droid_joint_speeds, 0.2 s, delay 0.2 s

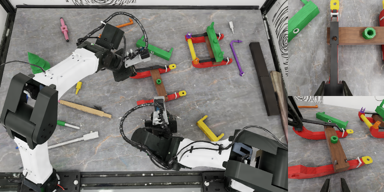R joints 69 97 33 10 61 41, 249 -69 73, 92 -5 -39, 1 -99 15, 15. L joints -27 118 85 -33 23 43, 393 28 73, 16 -53 -83, -97 -26 -2, 23. Camera -7 5 853, 36 -2 -93, -1 -100 2

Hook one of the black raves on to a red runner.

[0.00, 0.00, 0.00, 0.00, 0.00, 0.00, 0.84, 0.02, -0.01, -0.08, 0.12, 0.05, 0.00, 0.77]
